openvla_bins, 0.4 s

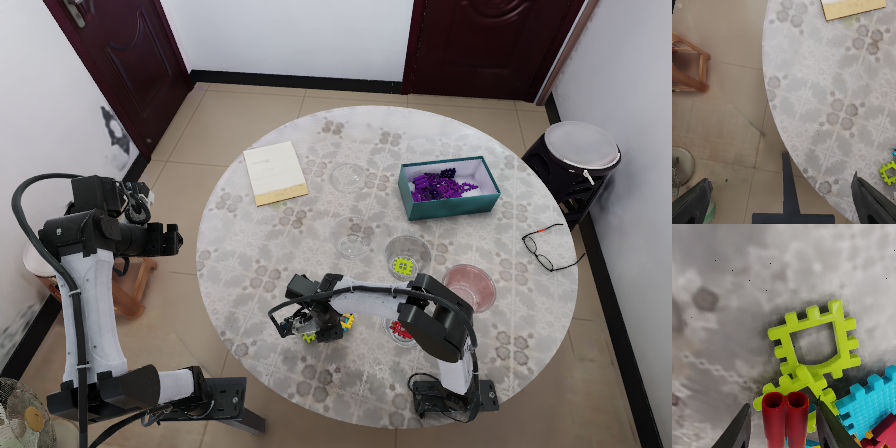R -28 285 952, -7 58 81, -21 -81 56, 42. L -387 40 777, 2 10 99, 100 -6 -1, 92. Camera 980, -2 -56 -83

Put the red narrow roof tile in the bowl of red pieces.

128 128 129 129 128 127 116 128 128 128 128 128 128 255
